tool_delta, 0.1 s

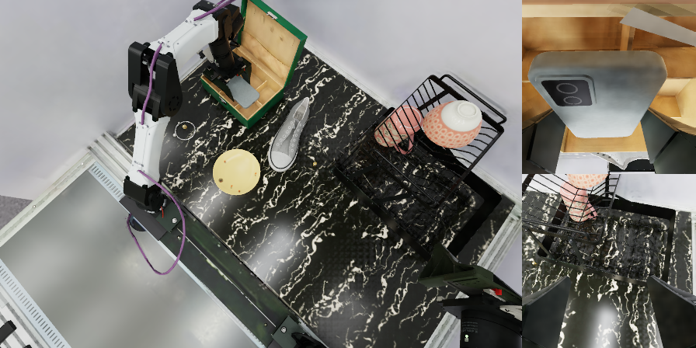R 332 417 -48, 47 34 81, 86 2 -51, 84. L -78 723 473, 10 99 -11, 71 0 70, 74. Camera 763, 0 97 24, 100 0 0

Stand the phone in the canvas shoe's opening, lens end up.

R500500500500500500500 L483503444486499512481
